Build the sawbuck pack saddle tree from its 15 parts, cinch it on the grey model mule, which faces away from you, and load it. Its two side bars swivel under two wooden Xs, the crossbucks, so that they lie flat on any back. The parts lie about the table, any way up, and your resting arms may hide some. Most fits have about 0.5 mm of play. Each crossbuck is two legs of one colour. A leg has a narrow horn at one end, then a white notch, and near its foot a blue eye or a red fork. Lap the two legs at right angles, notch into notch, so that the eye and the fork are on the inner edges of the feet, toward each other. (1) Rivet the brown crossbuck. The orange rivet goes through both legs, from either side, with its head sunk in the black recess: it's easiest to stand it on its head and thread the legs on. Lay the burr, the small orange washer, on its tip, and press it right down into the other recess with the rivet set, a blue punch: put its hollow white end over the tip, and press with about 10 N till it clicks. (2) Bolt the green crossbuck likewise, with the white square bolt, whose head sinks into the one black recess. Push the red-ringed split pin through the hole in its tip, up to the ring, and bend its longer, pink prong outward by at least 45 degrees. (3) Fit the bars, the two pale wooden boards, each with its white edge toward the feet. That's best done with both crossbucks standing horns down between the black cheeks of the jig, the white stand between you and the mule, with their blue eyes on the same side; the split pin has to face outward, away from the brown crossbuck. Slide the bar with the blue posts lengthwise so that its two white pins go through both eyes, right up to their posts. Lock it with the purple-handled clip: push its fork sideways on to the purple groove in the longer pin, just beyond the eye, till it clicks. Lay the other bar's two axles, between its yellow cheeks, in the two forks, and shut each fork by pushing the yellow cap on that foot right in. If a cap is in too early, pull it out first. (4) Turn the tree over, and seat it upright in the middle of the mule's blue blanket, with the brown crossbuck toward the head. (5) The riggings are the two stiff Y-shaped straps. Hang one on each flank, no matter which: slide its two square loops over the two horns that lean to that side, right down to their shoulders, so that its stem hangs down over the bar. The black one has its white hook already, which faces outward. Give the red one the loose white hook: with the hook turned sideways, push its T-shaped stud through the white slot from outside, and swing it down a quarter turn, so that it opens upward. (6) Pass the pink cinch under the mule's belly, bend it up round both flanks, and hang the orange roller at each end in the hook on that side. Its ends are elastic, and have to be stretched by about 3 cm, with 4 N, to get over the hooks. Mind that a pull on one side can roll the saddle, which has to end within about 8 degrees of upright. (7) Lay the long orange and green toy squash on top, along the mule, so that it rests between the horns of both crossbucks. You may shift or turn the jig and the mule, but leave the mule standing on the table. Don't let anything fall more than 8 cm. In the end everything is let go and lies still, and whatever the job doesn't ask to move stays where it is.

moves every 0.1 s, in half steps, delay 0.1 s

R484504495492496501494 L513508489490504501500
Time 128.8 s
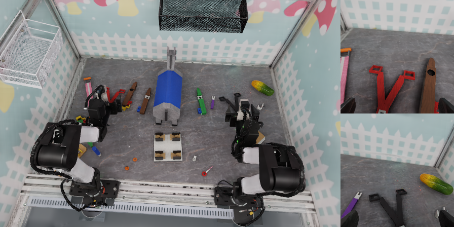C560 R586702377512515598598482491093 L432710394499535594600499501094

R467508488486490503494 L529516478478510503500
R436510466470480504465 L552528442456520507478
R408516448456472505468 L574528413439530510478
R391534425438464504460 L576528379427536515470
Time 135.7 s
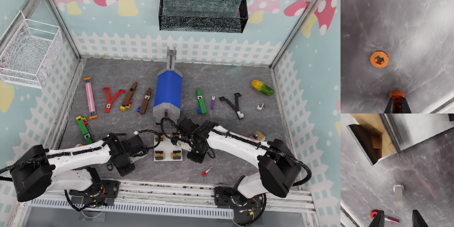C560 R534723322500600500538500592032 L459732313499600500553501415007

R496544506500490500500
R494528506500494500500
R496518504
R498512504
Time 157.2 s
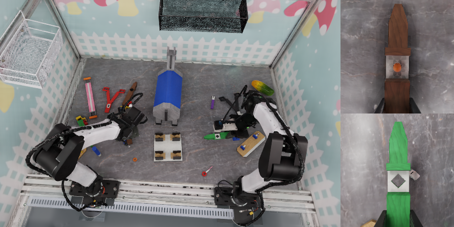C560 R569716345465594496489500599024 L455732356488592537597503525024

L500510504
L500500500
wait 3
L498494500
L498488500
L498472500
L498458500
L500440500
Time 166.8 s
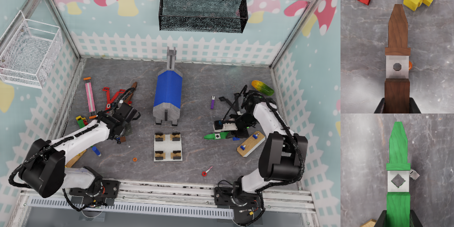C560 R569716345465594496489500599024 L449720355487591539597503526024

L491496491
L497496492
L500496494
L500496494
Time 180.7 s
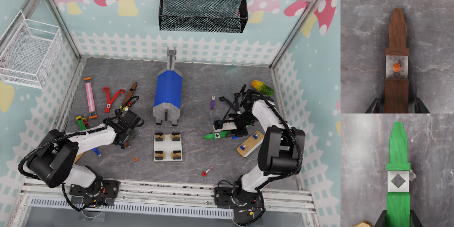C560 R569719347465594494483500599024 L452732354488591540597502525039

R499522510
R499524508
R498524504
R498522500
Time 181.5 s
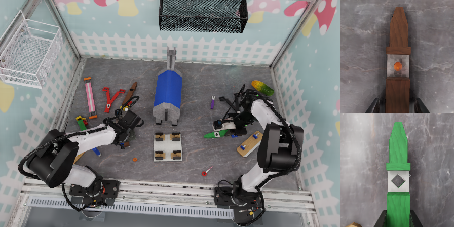C560 R570721350465594496481497598024 L451732354487591539597503525039

R497514492
R498512494
R498508496
R500508496
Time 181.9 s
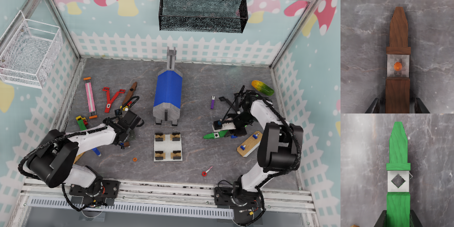C560 R569722349464593495481498598024 L451732354487591539597503525039

R502508496
R502506498
R502506498
R502506496
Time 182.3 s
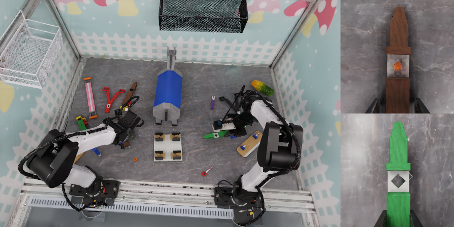C560 R569722349463593495481498598024 L451732354487591539597503525039

R504506498
R504506498
R504512498
R504516498
R504522498
R506528498
R508530497498498494490
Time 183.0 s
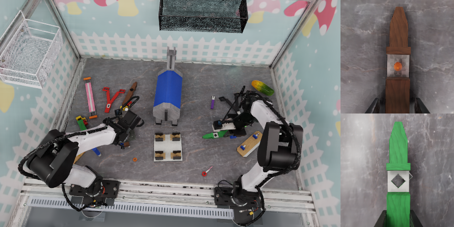C560 R568723349461592495482497598024 L451732354487591539597503525039

R500500500500500500490
R500500500500500500490
hold
hold
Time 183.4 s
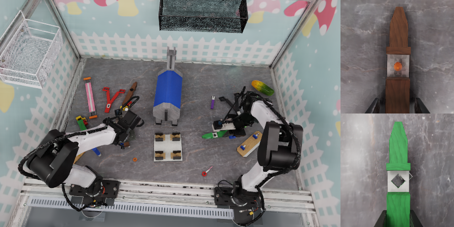C560 R568723349459591496482497598024 L451732354487591539597503525039

R502494500
R502486500
R504472496
R505456492
R507454483
R505454480
R503458480
R505464480
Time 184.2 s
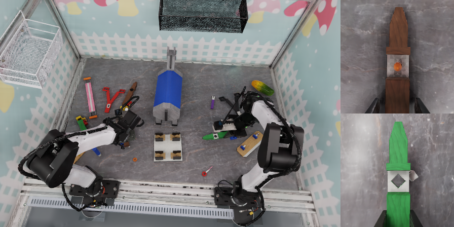C560 R568721347460591494482499598024 L451732354487591539597503525039

R505472480
R505476478
R503478478
R503478480
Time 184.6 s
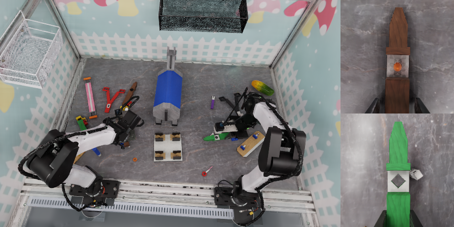C560 R569719345460591494482498598024 L451732354488591539597503525039

R503476486
R501476492
R502478494
R500478494
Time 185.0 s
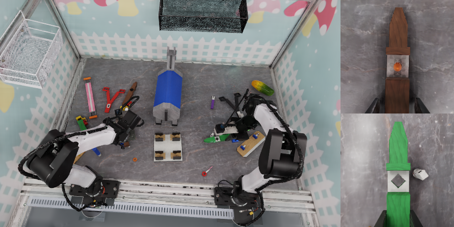C560 R569719343460591494482498598024 L451732354488591539597503525039

R500478494
R502478494
R502480496
R500488498
R500494500
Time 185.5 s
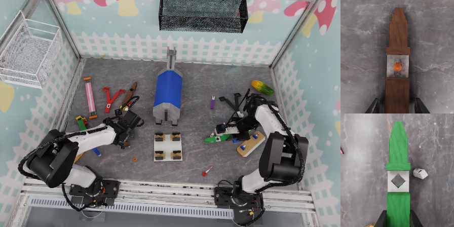C560 R569717342460592495482497598024 L451732354488591539597503525039

R498496504
R500496506
R500496506
R500498506
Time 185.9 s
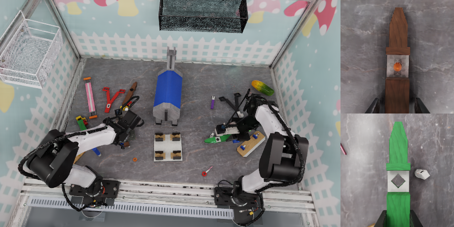C560 R569717342460591495482498598024 L451732354488591539597503525039

R500498506
R500500504
hold
hold
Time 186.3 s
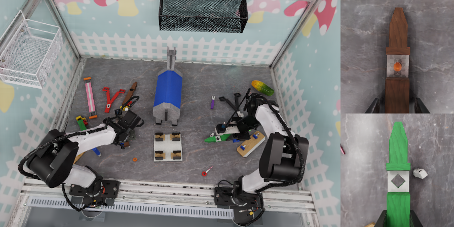C560 R569716342460592495482497598024 L451732354488591539597503525039

hold
R493504517500510498490
R488508533498518494490
R490508533498518496490
R490516535498518494490
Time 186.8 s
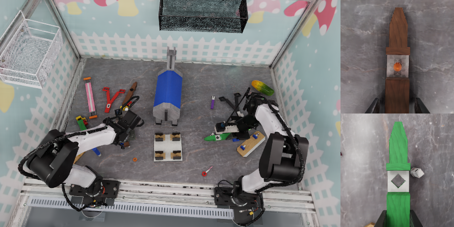C560 R569716344461592497485497599024 L451732354488591539597503525039

R492524531496518494490
R492526531498518494490
R492526531498518494490
R494522528500516494490
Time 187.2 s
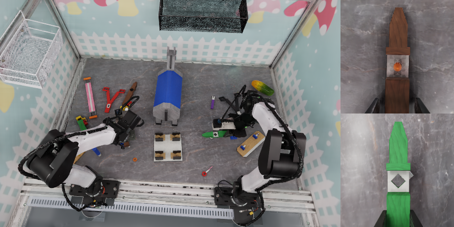C560 R567718348462592499493498600024 L451732354488591539597503525039

R495524520498512494490
R497526514498508496490
R499528510
R498528506
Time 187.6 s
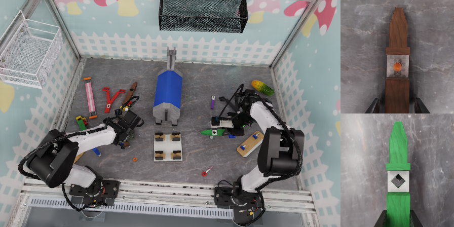C560 R567720350463593500497498600024 L451732354488591539597503525039

R498526502
R498524498
R498522496
R498520494
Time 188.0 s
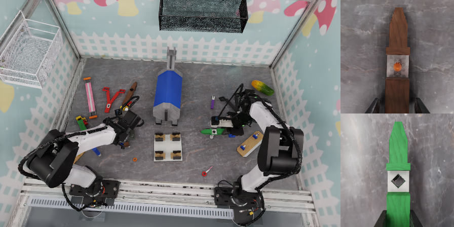C560 R567721352463593502498497600024 L451732354488591539597503525039

R498520494
R498516494
R498508498
hold
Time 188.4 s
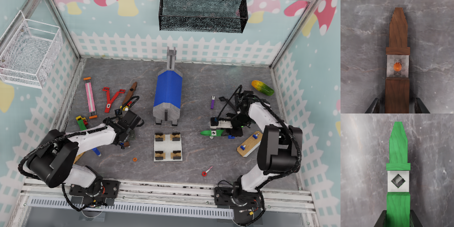C560 R567723351464593500499499600024 L451732354488591539597503525039

hold
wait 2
R500506500
R500510500
R500516500
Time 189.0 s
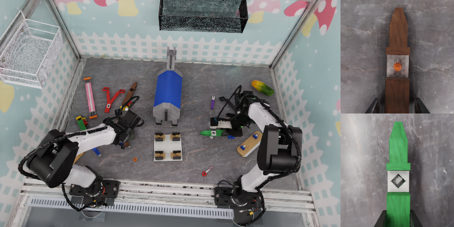C560 R567724351464593500499499600024 L451732354488591539597503525039

R500518500
R500516502
R500516502
R500516504
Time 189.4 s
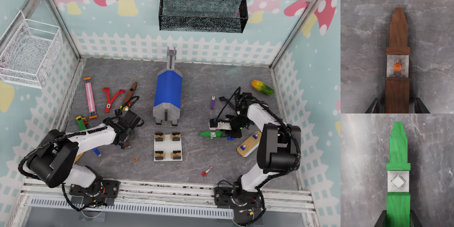C560 R567726351464593500499500600024 L451732354488591539597503525039

R500514502
R500514502
R500514502
R500514502
